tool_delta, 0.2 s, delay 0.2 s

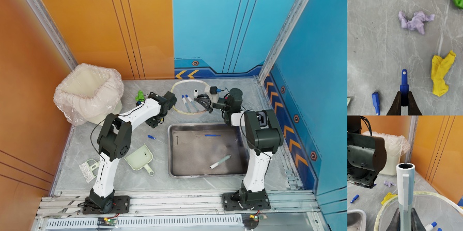R 97 724 573, -95 1 32, 31 -14 94, 14. L -142 841 515, -38 89 27, 55 -2 83, 10. Camera 912, -2 84 55, 100 2 0

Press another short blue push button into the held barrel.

R504493504502501494486 L480505422483472510490
